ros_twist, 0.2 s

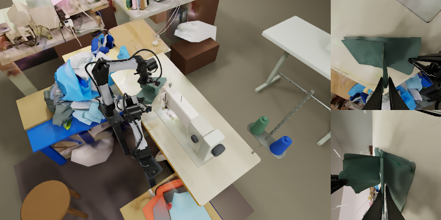R 253 167 40, 85 38 -36, -32 -16 -93, 3. L 316 201 131, 15 10 -98, -88 -43 -18, 10. Camera -165 -623 1197, 35 44 -83, 78 -62 0

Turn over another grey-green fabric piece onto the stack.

right_twist: {linear: {x: 0.000, y: 0.000, z: 0.000}, angular: {x: 0.00, y: 0.00, z: 0.00}}
right_gripper: {position: 0.000}
left_twist: {linear: {x: -0.027, y: -0.012, z: -0.024}, angular: {x: -0.06, y: 0.10, z: 0.00}}
left_gripper: {position: 0.000}
